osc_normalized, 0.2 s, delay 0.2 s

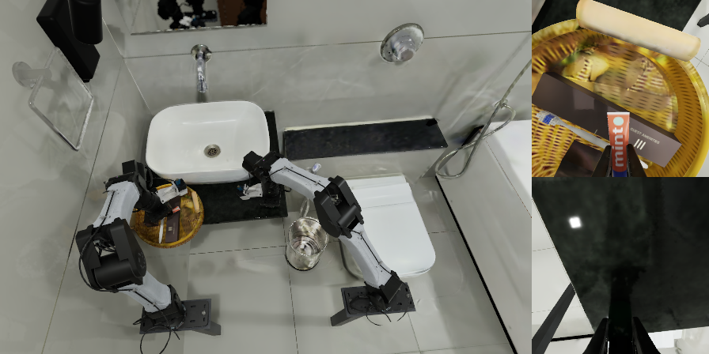R 348 -10 34, -2 -2 -100, 99 -16 -1, 22. L 316 341 88, 12 -22 -97, -85 -53 1, 13. Camera -116 21 986, 52 -2 -86, -7 -100 -2

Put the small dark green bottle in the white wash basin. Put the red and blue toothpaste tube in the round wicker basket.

[0.000, 0.000, 0.003, -0.013, 0.011, -0.004, -0.23, 0.000, 0.000, -0.003, 0.000, 0.000, 0.000, 0.82]
